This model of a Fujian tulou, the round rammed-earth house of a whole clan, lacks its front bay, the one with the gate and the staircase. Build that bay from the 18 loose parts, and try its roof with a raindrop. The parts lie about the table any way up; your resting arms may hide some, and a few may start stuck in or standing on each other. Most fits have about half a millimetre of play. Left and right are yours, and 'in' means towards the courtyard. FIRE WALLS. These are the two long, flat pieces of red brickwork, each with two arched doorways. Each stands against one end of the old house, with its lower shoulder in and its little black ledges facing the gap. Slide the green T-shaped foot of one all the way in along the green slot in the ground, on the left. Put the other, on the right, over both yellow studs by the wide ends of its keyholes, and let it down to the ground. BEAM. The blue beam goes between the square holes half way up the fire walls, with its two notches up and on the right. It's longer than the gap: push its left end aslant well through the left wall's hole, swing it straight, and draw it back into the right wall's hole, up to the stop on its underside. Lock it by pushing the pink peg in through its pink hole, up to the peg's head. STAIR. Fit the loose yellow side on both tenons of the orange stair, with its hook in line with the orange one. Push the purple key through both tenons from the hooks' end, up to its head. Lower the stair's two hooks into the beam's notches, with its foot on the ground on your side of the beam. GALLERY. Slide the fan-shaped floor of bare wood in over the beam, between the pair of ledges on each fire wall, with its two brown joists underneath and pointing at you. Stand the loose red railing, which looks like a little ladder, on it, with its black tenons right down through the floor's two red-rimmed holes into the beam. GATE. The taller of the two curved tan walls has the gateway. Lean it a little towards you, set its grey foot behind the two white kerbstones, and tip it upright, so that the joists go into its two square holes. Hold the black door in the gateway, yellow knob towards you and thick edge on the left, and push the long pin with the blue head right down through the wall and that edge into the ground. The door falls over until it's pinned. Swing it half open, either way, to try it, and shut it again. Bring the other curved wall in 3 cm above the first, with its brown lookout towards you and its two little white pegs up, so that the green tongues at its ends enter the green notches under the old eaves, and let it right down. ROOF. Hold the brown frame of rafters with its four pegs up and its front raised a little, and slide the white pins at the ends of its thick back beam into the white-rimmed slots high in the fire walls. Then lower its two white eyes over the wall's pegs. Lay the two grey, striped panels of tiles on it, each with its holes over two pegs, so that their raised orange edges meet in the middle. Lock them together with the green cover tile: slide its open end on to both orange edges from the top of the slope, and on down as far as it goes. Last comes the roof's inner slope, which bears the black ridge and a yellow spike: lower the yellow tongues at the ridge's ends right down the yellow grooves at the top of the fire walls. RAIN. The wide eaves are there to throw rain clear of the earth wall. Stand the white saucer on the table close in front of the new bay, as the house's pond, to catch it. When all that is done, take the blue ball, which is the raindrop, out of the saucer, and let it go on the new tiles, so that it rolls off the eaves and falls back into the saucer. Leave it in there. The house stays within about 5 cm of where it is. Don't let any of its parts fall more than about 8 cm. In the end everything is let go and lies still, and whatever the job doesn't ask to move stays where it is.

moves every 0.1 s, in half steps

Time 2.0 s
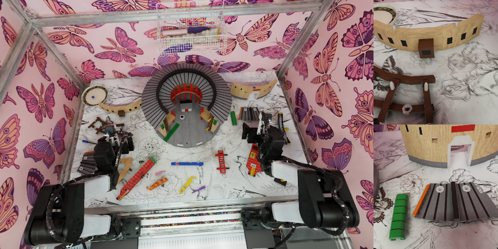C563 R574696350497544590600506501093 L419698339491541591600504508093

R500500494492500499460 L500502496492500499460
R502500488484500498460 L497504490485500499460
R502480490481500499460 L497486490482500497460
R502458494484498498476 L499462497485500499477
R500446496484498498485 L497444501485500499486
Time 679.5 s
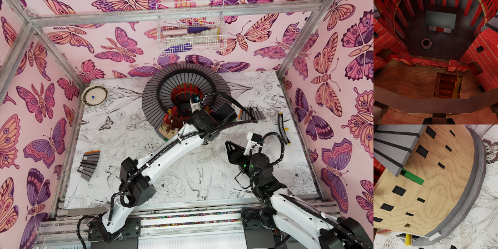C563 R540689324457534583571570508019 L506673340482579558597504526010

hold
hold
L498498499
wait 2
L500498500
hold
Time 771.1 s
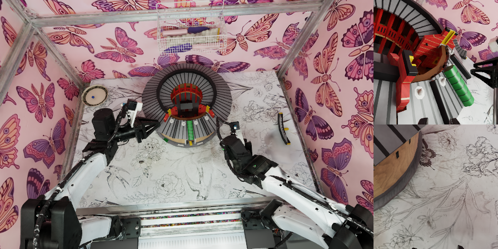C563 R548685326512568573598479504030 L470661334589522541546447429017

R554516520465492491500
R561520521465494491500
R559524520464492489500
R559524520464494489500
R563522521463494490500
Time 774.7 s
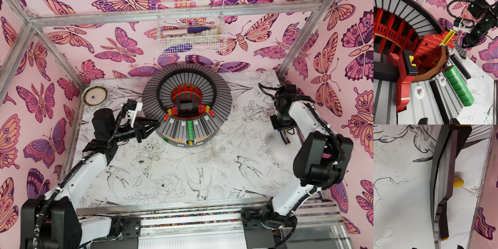C563 R608699345537593504592463510030 L470661334589522541546447429017

hold
R504512506504500501500
R510522512506498500500
R514538509
R515550506
R512552502
R510546502500500500500
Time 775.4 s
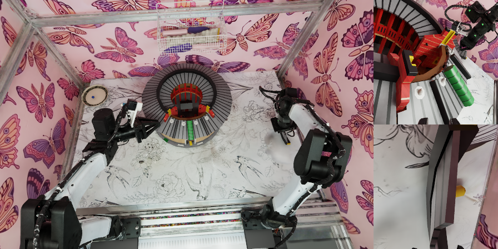C563 R612705345537593504592462510030 L470661334589522541546447429017

R507536503
R506530502
R505524498
R503522497
R501520496499500502500
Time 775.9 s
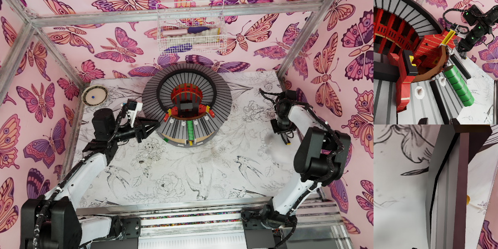C563 R613708345538593504592462510030 L470661334589522541546447429017

R501520496
R500516496
R500512496
R497510497
R497510497
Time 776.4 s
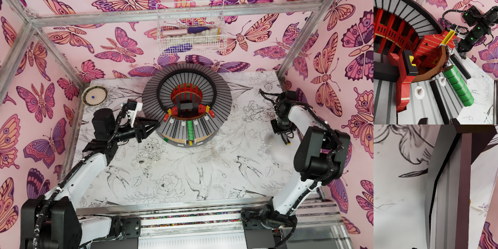C563 R613709345538593504592462510030 L470661334589522541546447429017

R498510495
R498510495
R497506497499500502470
R497502501501500503470
R497500503502500501488
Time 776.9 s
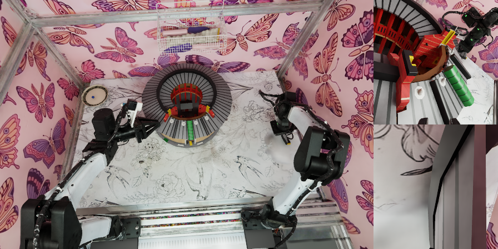C563 R613711345537593504592463510004 L470661334589522541546447429017

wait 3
R498490499500500500497
R497480497
R499462497
R498446499
R499428504
R501414509507500498497
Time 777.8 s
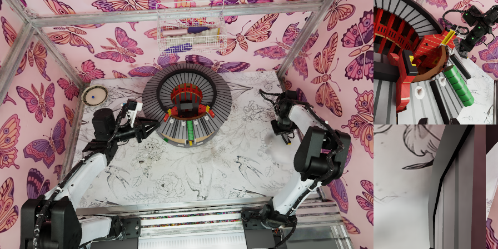C563 R613708344536593502593464511004 L470661334589522541546447429017

R504422508507500498497
R501438503507500498497
R502456501
R502464501
R503464503
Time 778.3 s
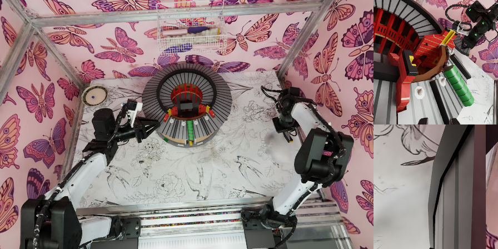C563 R613704344536593502593464511004 L470661334589522541546447429017

R503464503506500496497
R504466506506500496497
R504474506506500496497
R502486505
hold
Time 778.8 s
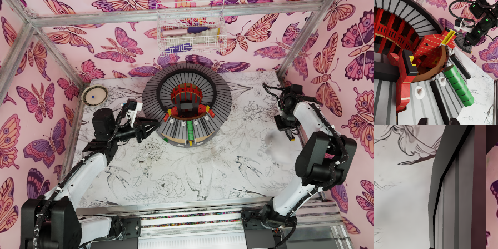C563 R613699345536593505593463510004 L470661334589522541546447429017

hold
R504502500
R504502500
hold
hold
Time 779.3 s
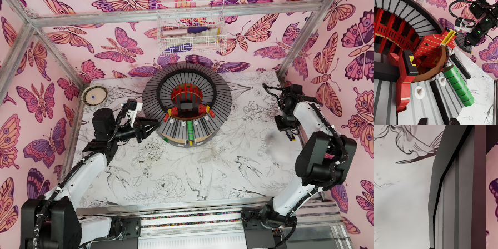C563 R613699345537593505592463510004 L470661334589522541546447429017

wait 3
R498504499
R480496501504488506497 L505502474494506500500
R464488504511476511497 L512504451487512501500
R444476496518464515497 L516500423482518502500
R426466492525456520497 L522490401480522501500
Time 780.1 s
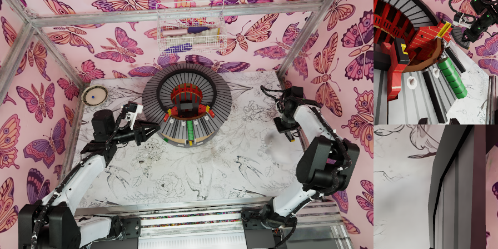C563 R610697343534593511592465517004 L470661329590525537544444430017

R416462490528452523497 L524486391480526501507
R415464492528452523497 L528488386480528501507
R432478498521462518497 L523496410482522502500
R429480497520460520497 L523490410483522500500
R422478492521456523497 L522484408485522501500
